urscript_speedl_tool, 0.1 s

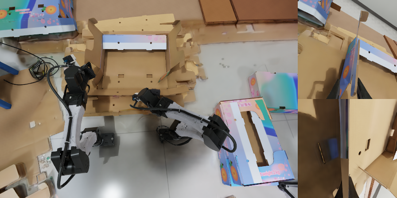R 49 891 386, -2 68 73, 0 -73 68, 3. L -296 749 472, -2 35 93, 88 -44 19, 24. Camera 1017, 3 93 36, 100 -3 0

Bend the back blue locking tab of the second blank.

speedl(in_tool([0.000, 0.000, 0.000, 0.00, 0.00, 0.00]), a=5) # right
rq_move(255) # right
speedl(in_tool([0.000, 0.000, 0.000, 0.11, 0.01, 0.03]), a=5) # left
rq_move(228) # left
